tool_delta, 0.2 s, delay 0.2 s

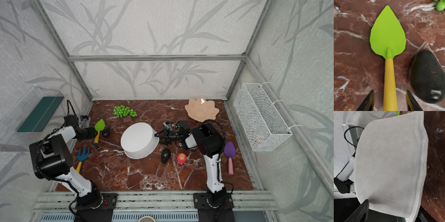R -65 794 451, -100 7 -6, 7 100 -2, 61. L -489 826 500, 9 86 51, 98 -17 11, 44. Camera 886, 0 76 64, 100 0 0

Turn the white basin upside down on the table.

R496518486496498499505 L500500500500500500499
